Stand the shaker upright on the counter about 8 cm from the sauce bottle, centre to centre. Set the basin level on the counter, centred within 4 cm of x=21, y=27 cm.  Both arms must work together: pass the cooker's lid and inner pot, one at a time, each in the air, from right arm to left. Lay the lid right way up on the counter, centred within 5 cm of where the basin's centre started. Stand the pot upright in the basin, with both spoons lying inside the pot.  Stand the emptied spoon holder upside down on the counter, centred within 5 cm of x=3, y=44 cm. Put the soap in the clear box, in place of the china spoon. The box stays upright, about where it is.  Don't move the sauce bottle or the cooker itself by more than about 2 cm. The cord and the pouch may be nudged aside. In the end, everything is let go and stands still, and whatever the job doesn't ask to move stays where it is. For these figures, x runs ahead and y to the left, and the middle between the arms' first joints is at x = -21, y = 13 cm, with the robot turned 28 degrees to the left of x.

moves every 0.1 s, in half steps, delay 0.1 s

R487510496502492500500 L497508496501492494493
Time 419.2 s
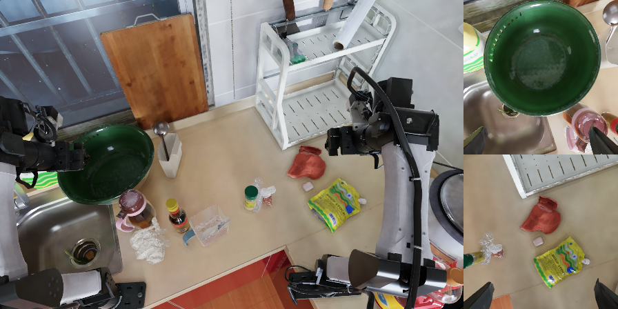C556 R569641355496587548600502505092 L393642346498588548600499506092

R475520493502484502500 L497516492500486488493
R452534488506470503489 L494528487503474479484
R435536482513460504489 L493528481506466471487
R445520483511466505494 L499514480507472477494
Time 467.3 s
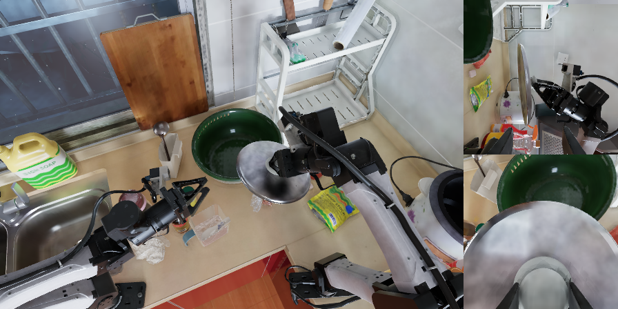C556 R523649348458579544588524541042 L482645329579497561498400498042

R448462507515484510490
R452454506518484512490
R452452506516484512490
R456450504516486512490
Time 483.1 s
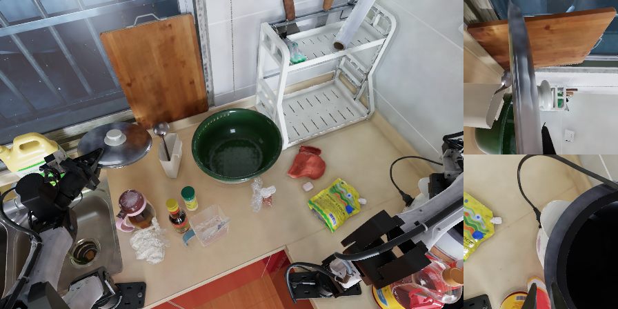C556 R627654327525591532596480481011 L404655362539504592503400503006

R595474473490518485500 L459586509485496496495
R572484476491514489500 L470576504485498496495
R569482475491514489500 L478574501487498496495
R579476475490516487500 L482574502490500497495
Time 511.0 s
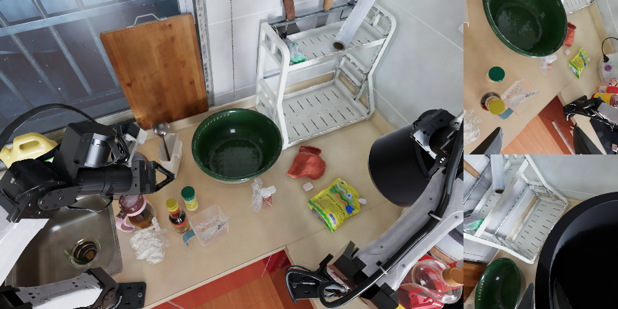C556 R594609345512556582577548457016 L459633327558571539581444482062

R414512507501458492490 L541504489474492485500
R414512505501456492490 L533506490476492489500
R412512505503456490490 L527508490479494491500
R416512505503458492490 L521510493481494492500
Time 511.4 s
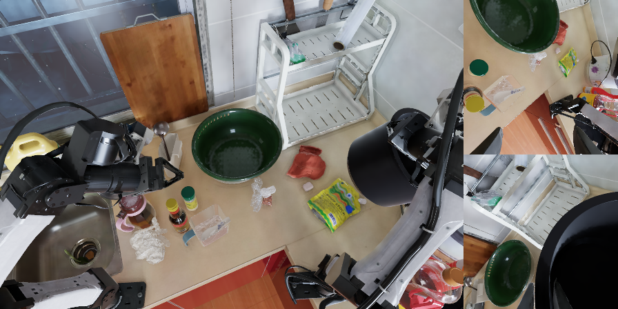C556 R579611344497557582583548470016 L464631326562570535577437489062

R415514499503456492490 L515512494483496496500
R417518495501456492490 L511514492486498500500
R425520496501458494490 L509516495488500502500
R427520494501456494490 L507516493488500502500
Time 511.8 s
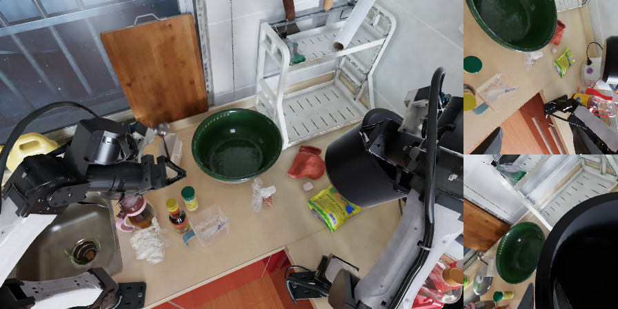C556 R565612342481557580587548487016 L465631326563569535576435491062

R424522490503454492490 L507516493490500501500
R434520492503458492490 L507516495490500501500
R432520489503456494490 L505516495490500501500
R427522485503452494490 L505516493490500501500
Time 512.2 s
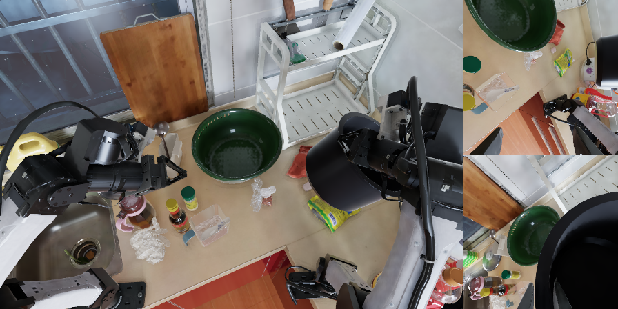C556 R554614339467557575588548502016 L466631326564569535575435491062

R442520489503458494490 L505516493490500501500
R437522484503454496490 L505516495490500503500
R431524481505450493490 L505518493488500504500
R442520487505456495490 L505516495490500501500
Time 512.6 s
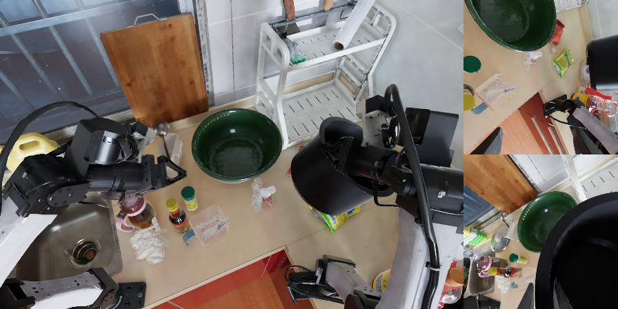C556 R544617334454559566586547518016 L466631326564569535575435491062

R441520483505456495490 L505516495490500501500
R435522480507450495490 L505518493490500503500
R426528471505444495490 L505518493490500503500
R423526470508442497490 L505518495490500503500
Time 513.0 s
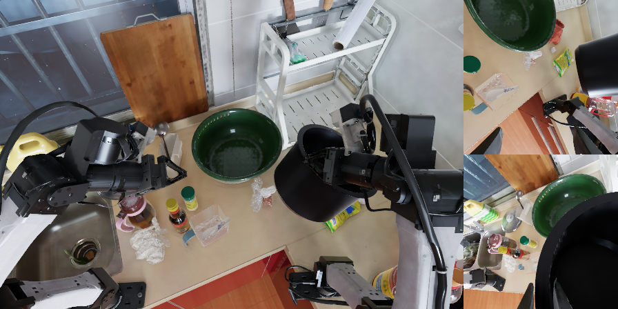C556 R536619330443560556582548533016 L466631326564569535575435491062

R425524467508440497490 L503518496490498503500
R425526465508440499490 L503518496490498503500
R427526465508438499490 L503518496490498503500
R429528463508438499490 L503518496490500503500
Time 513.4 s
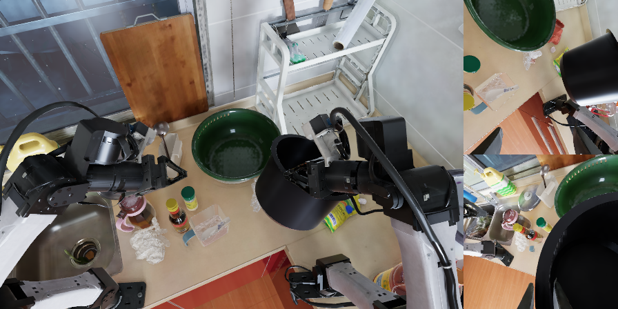C556 R524624322429561536569548555016 L466631326564569534575435491062

R430528461508438501490 L503518496490500503500
R431530463508438501490 L503516496490500503500
R432530460506438501490 L503516496490500503500
R432530458506438501490 L503516496490500503500
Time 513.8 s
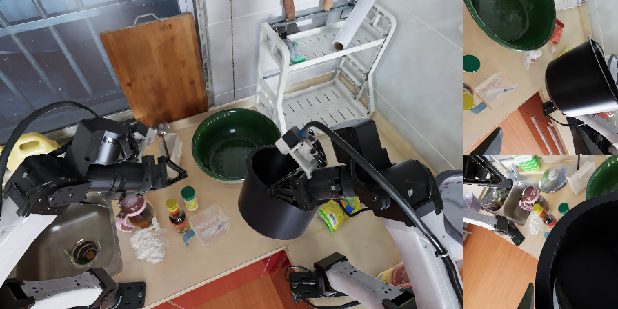C556 R515627314423562515552547571016 L466631326564569534575435492062

R450522474506454503490 L503514496490500503500
R454520476507456505490 L503514496492500503500
R456522475507458505490 L503510496494500501500
R452522472507456505490 L501508494
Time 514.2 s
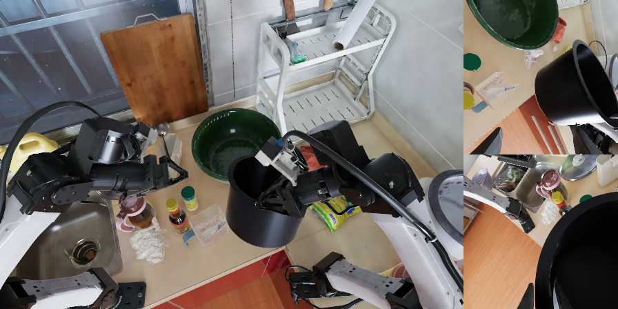C556 R509630309422562501538547580016 L466632326563570533576435493062

R461518479505464505490 L501508496
R465516482505468505490 L501508496
R468514484505470505490 L501508496
R468516484505470505490 L501508496
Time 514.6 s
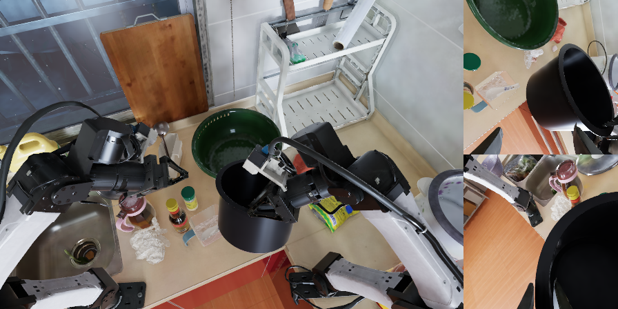C556 R505631306422563492529547583016 L466632326563570533576435493062

R470516486503470506490 L501508496
R472514486503472508490 L499508496
R472514484503470508490 L499508496
R471514482503470508490 L499508496
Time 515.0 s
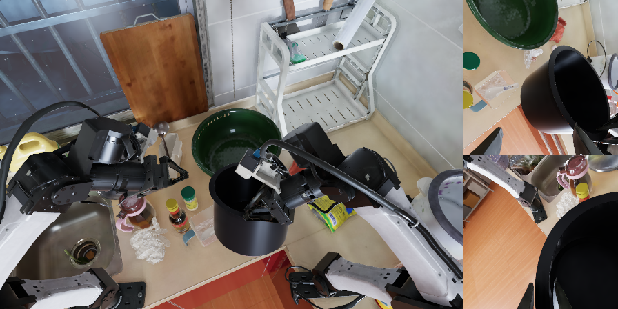C556 R503632304423563486523547585016 L466632326564570533575435493062

R474512485503474508490 L500508498
R478510489503478508490 L500508498
R481508492503482508490 L500508498
R481508494503484508490 L500508498
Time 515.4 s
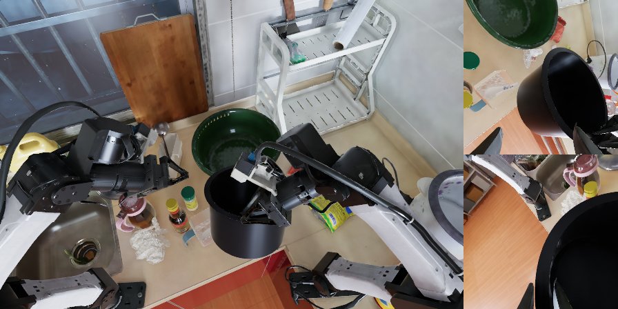C556 R502633303424563483520547586016 L466632326564570533575435493062

R483508494503484508490 L500508498
R483510494503484506490 L500508498
R483510494503484506490 L498508498
R483510494503484506490 L498508498
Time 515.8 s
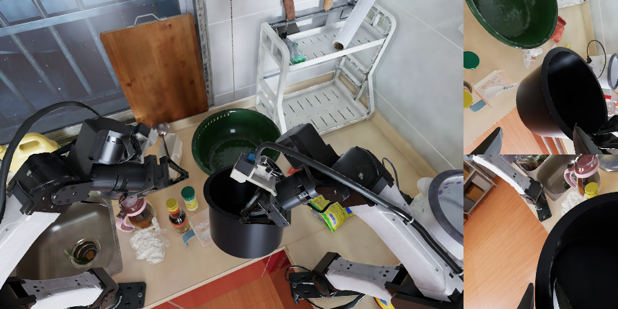C556 R502633303424563483519547586016 L466632326564570532575434493062

R485510496503486506490 L498508498
R485510496503486506490 L498508498
R485510496503486506490 L498508498
R485510496503486506490 L498506498
R485510496503486506490
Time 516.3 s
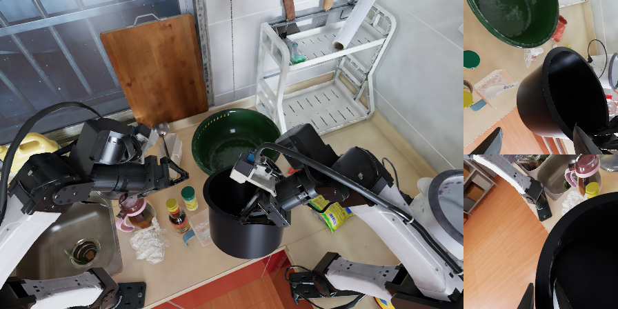C556 R501633303424563483518546587016 L466633325563571532576435494062

R487506496501486506490
R491502495501490506490
R494500497501494504490
R497498496
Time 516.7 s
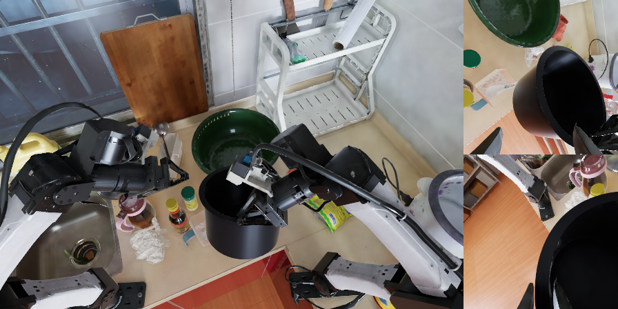C556 R500634303424562480514546587016 L466633325563571532576435494062

hold
hold
L504508501497504506500
L508518503493508511500
L521530509490514519500
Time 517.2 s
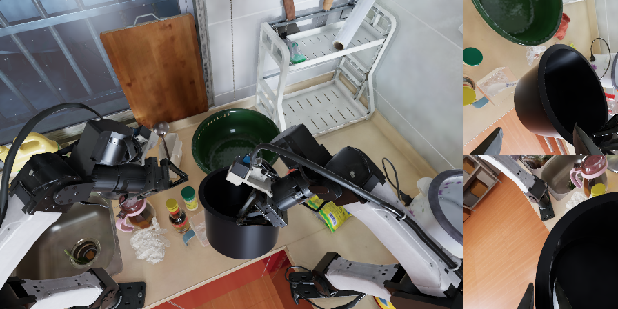C556 R500634303424562479514546587016 L466635325561573530577437496062

L532534514491520521500
L526516513498516514500
L522508513503512508500
L522504511504510503500
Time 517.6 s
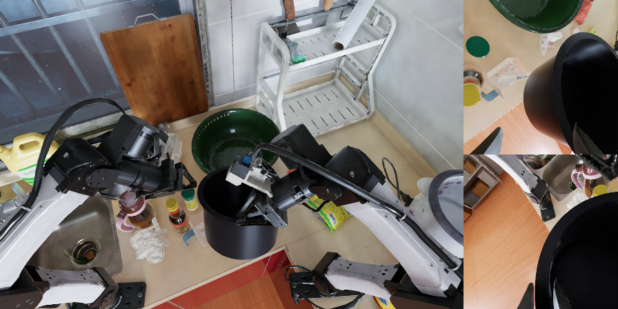C556 R500634303424561479513547588016 L469643325554582518584446496062

L522508513504508503500
L524512515504506501500
L518506514506504499500
L516510512506504501500
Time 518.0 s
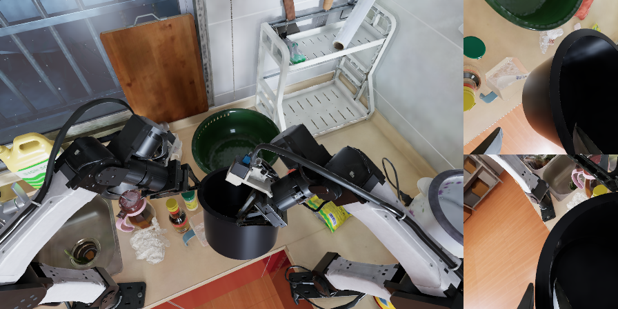C556 R500634303424561479513547588016 L472644326554583517584447493062

L514516512
L516518512
L514520514
L514522514
